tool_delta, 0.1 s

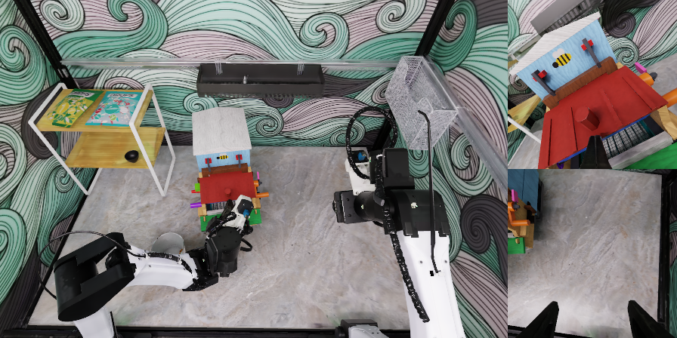R 222 571 375, -8 82 57, 99 0 13, 65. L -73 691 456, -1 6 100, 86 51 -2, 0. Camera 885, 0 76 65, 100 0 0

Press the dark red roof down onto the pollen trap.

R503500498499501500501 L498502501499500499500
